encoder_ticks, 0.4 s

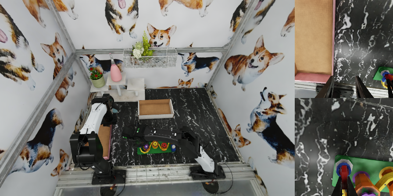R joints 69 129 109 -64 10 59, 187 116 61, 20 3 -98, 18 -98 1, 7. L joints 0 92 80 -78 1 -10, 281 302 153, 0 0 -100, 17 -99 0, 33. Camera -121 78 895, 65 -3 -76, -4 -100 0
2835,3512,3284,1318,2166,2716,7,2052,3099,2957,1162,2056,1937,33

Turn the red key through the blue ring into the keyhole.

2812,3472,3189,1394,2104,2338,0,2052,3099,2957,1162,2056,1937,33
